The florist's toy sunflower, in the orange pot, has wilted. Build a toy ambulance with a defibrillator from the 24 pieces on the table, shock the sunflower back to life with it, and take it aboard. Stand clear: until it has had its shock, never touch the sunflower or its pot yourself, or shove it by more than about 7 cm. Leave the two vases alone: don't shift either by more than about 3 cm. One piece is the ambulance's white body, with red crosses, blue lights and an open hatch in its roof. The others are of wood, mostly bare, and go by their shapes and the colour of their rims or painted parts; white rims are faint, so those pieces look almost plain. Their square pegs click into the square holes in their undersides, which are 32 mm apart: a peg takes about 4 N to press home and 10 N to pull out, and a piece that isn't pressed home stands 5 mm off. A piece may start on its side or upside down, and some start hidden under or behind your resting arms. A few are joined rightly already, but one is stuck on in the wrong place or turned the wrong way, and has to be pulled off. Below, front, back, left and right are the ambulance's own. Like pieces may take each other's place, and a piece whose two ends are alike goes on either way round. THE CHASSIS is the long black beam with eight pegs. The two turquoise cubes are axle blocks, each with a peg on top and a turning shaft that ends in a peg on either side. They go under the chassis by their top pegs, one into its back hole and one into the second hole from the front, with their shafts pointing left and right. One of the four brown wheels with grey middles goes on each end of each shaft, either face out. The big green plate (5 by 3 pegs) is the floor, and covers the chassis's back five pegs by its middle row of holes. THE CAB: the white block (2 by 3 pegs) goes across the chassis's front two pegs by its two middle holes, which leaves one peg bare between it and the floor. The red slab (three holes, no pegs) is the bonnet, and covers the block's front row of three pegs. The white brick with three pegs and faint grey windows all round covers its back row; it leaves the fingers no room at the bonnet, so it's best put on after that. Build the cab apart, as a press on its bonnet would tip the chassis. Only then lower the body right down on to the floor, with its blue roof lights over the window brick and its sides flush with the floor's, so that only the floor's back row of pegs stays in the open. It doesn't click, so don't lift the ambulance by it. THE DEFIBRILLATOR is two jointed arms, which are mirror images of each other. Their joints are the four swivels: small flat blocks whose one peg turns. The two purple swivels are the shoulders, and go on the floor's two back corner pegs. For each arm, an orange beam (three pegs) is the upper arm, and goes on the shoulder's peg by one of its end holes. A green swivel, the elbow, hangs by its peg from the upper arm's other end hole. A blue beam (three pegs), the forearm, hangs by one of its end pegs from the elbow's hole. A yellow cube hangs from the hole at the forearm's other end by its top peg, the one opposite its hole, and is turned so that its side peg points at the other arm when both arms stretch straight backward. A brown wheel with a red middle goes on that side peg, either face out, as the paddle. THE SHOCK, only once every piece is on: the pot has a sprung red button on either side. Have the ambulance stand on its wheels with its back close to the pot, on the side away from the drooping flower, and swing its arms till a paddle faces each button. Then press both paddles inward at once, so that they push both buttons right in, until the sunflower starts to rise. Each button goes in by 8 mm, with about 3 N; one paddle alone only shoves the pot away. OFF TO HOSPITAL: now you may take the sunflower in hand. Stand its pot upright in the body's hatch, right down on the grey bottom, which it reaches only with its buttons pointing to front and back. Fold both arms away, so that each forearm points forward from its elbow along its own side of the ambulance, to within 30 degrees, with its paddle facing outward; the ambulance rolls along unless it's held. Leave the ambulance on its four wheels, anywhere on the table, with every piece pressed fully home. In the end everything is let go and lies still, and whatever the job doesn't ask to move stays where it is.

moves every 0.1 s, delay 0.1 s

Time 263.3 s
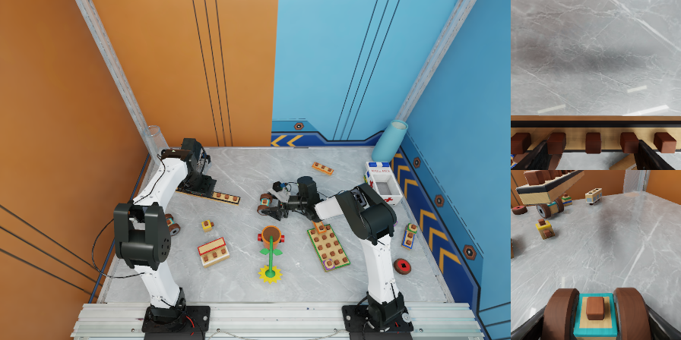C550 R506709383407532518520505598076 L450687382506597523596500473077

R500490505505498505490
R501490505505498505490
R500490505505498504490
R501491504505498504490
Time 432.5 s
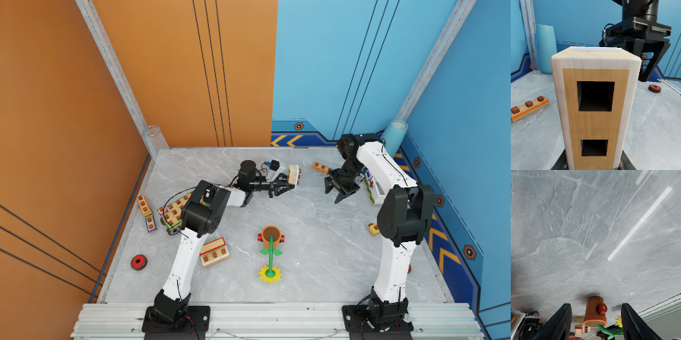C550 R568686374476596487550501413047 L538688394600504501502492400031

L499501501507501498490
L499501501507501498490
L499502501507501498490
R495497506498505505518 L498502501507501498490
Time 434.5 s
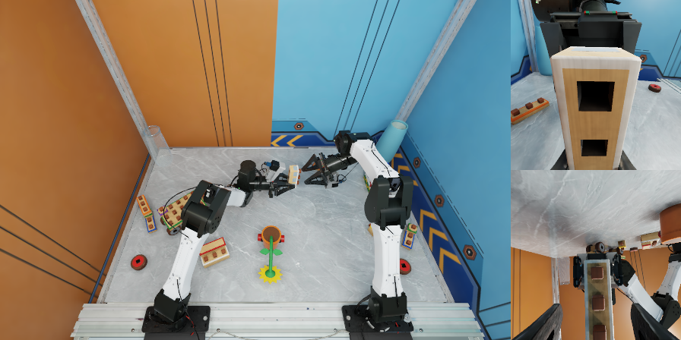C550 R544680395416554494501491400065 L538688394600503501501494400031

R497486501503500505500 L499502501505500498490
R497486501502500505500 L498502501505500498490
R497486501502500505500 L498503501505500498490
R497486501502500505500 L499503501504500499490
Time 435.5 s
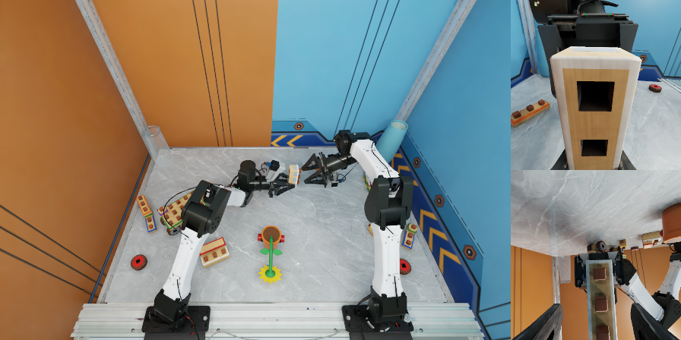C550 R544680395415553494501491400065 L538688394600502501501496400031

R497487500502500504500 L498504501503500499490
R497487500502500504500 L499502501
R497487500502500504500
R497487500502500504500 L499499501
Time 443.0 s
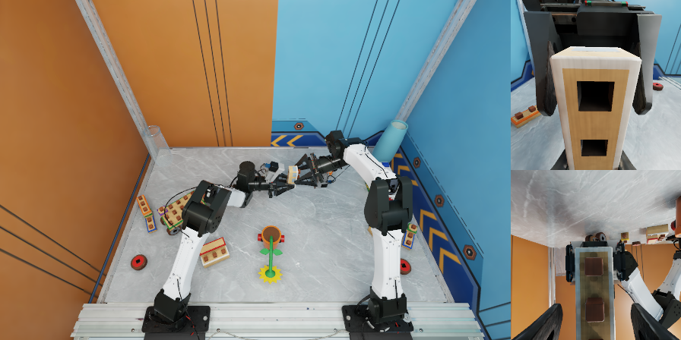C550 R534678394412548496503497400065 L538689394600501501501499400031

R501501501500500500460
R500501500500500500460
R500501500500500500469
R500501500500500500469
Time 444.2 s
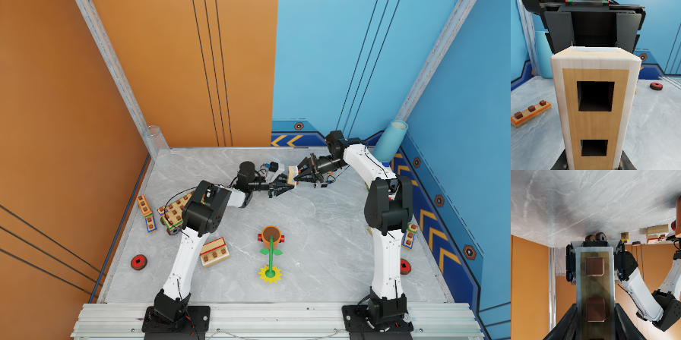C550 R534678394412548496503497400031 L538689394600501501501499400038

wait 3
L490500500
L480500500
L480499500
L477494500
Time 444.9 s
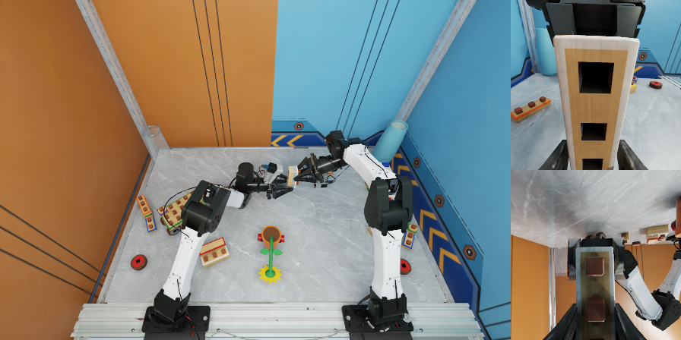C550 R534678394412548496503497400031 L535691394600502501501497400045

L480487499503501498500
L482485496504502498500
L483481496504502498500
L486479497505502498500
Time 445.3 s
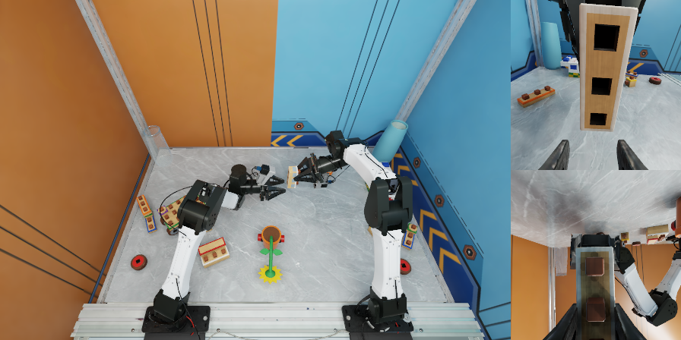C550 R534678394412548496503497400031 L528694394600503502503494400045

L488477497505502498500
L489476497505502498500
L489477497505502498500
L488478497504502498500
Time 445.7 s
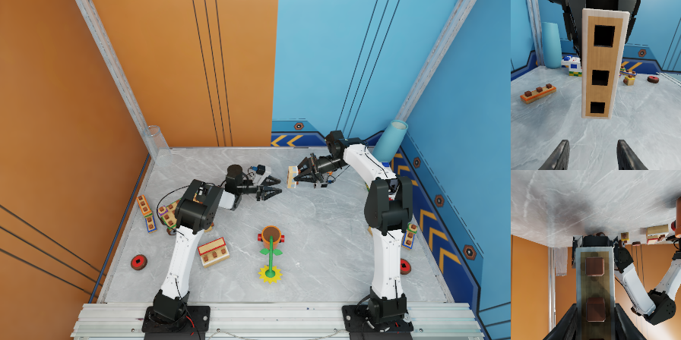C550 R534678394412548496503497400031 L526694394600503502502495400045

L491479497504502498500
L494479497504502498500
L497478497504502498500
L498479497504501499500
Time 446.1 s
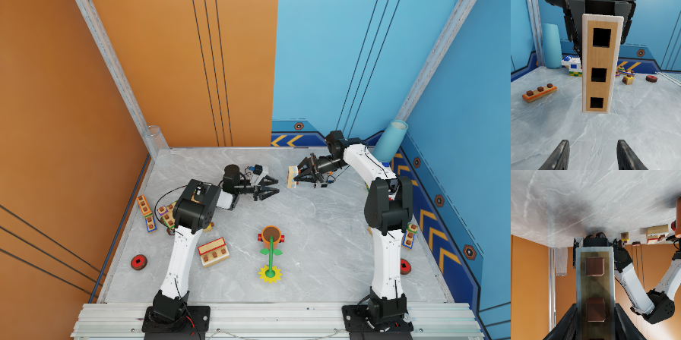C550 R534678394412548496503497400031 L524694394600502501501495400045

L498479498504501499500
L498480498503501499500
L498481498503501499500
L498482499503501499500
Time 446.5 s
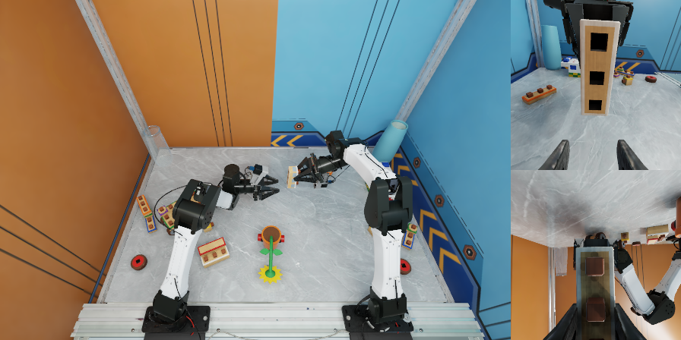C550 R534678394412548496503497400031 L523693394600502501501496400045

L498482498503501499500
L498482498503501499500
L498482498503501499500
L498482498503501499500
L498482499503501499500
L498484499
L498490500
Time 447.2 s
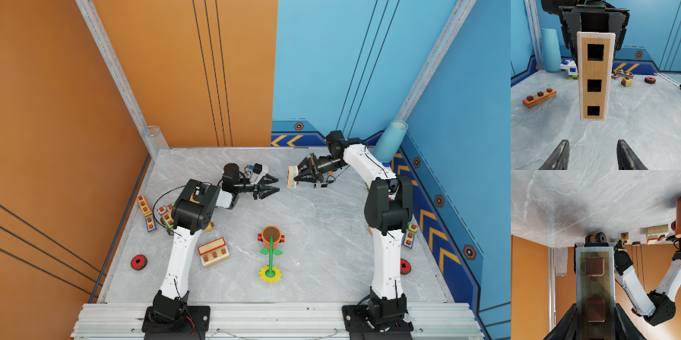C550 R534678394412548496503497400031 L523690394600501501501498400045

L499496500
L499498500
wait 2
L499498500
hold
L499498500
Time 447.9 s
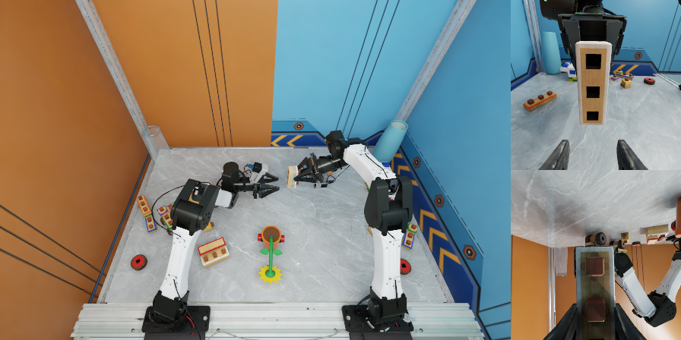C550 R534678394412548496503497400031 L523689394600501500500498400045

hold
hold
hold
hold
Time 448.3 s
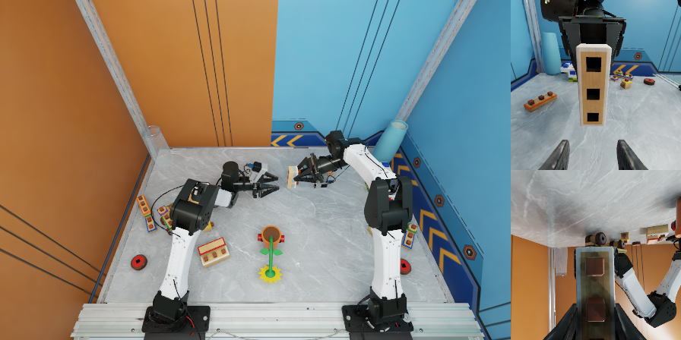C550 R534678394412548496503497400031 L523688394600501500500498400045

hold
R494501495506495499490 L488499496496494501500
R489502491512491498490 L475497493492487503500
R481503483520484497490 L457493489487477506500
R474505476527478495490 L445488491485469507500
R470505471532474494490 L438488491483464509500
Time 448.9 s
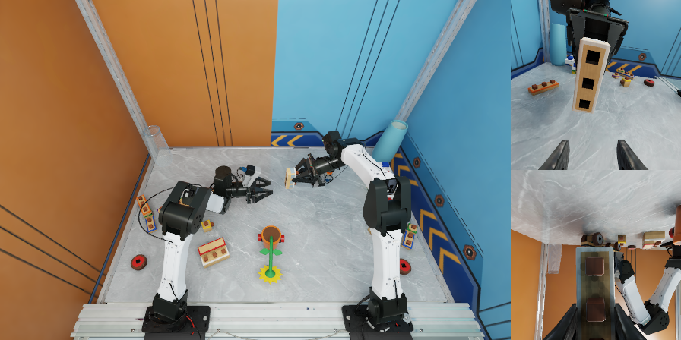C550 R530679391413550492515511402031 L511686387598507516517486402045

R471505471535472494490 L436493492480462511500
R473506472536471495490 L439500494478464511500
R475508473537470496490 L441505494477465512500
R476509474536470496490 L444512494476468512500
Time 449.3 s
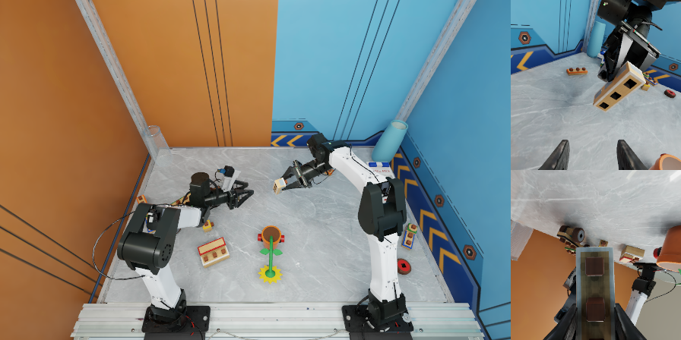C550 R519679381419556484542539418031 L492678382586520546550476417045

R476509475537469497490 L445516491474470511500
R476508475537468498490 L446518490474471511500
R476508476537468499490 L446519487473472511500
R476508476536468500490 L446519485473473511500
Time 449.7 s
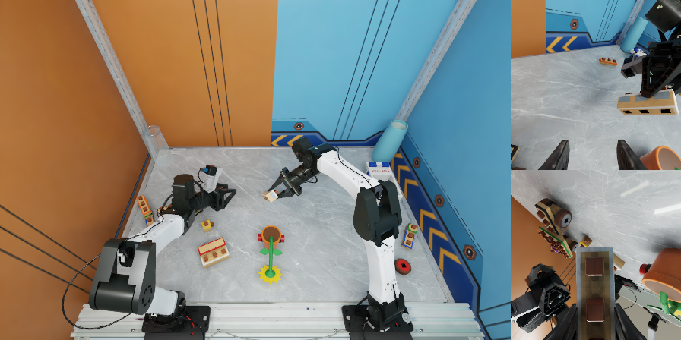C550 R510681372425562478564560452031 L475676378568538563573470439045

R475507477536467500490 L446517484473473512500
R475507477536467501490 L443511485474473512500
R475506478536466501490 L442504485475473513500
R475505479535466503490 L437501482474472514500
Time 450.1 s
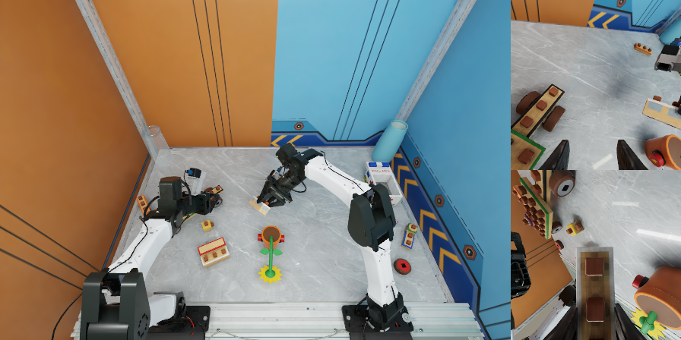C550 R502683364431568474572569489031 L461678374549556567587468464045

R475504480535466503490 L435502478472472514500
R474502482535466504490 L431503474469472515500
R473501483535465505490 L428503470467472516500
R471501484535465506490 L432505470467474516500
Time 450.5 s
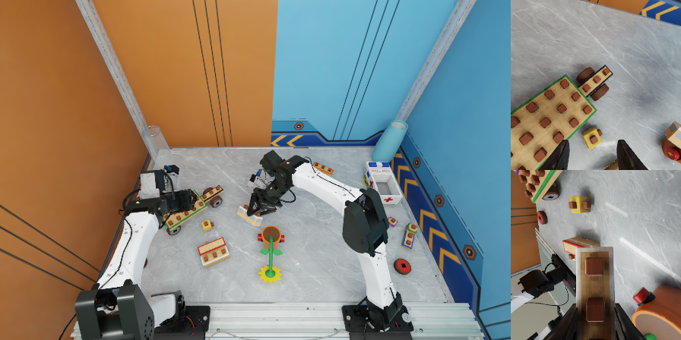C550 R494685355439573471566568533031 L441675369522575562597475496045

R471504485534464506490 L436508470467477515500
R472507484533464505490 L450510473472483512500
R471510485532464505490 L461508477477488510500
R472516484530464503490 L477507484484493507500
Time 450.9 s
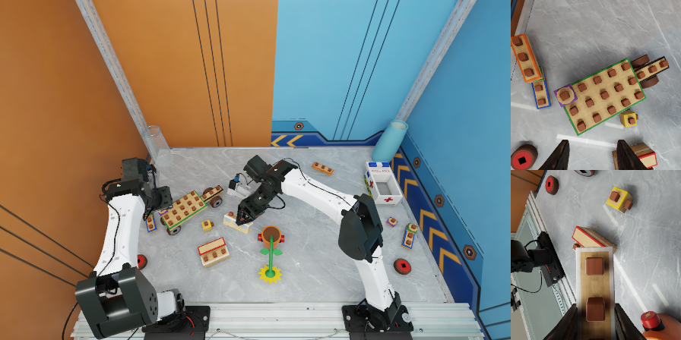C550 R485682347442577473541556572031 L422674362499590544597490523045

R472521484529464502490 L487506491489496505500
R473523483528464501490 L493505497493498503500
R474522482528464501490 L494504501495499502500
R474520482527464502490 L494503503496499502500
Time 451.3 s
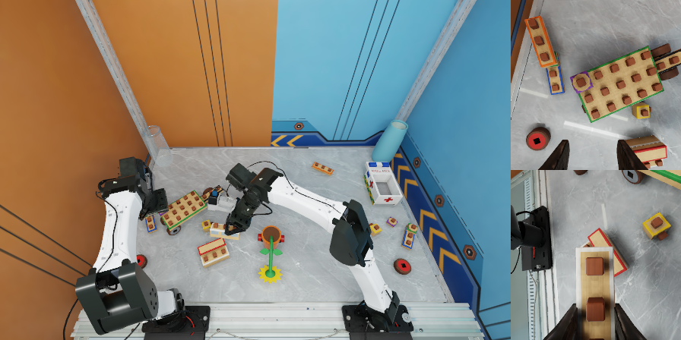C550 R474684339448582475502531595031 L420675358496593536596494527045

R475520482527464502490 L494503504496499502500
R479529486523468501490 L494502504497499502500
R483538489520473500490 L494502505497499502500
R490542496514483498490 L494502505497499502500
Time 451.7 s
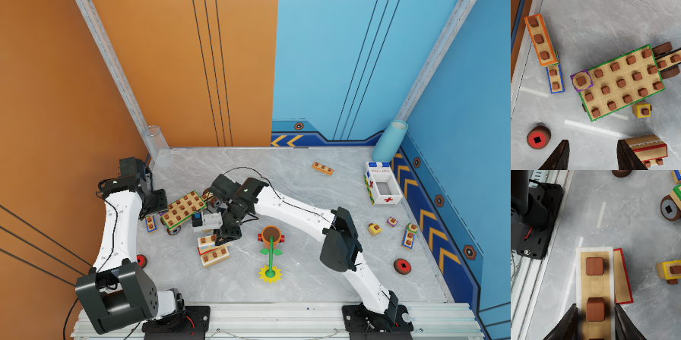C550 R467685333451584476471510595031 L420675358496593535596495526045

R494541503510491498490 L494502505497499502500
R496534506506496498490 L494502505497499502500
R497527507504499498490 L494502505497499502500
R496520506504500499490 L494502504497499502500
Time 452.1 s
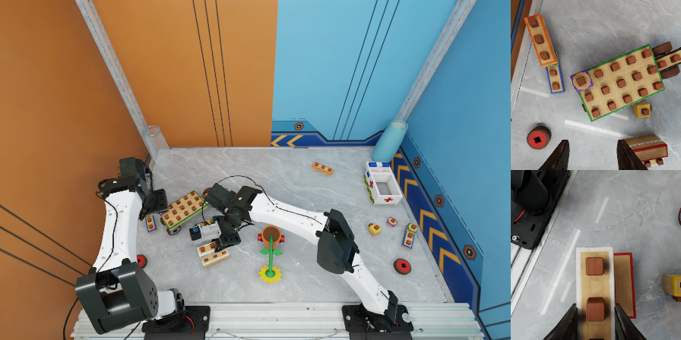C550 R465691331454586477460503592031 L419675358495594535596495526045

R497519506503500498490 L496502503498499502500
R499520505502501497490 L497501501
R499518504502501497490
R499518505502501497490
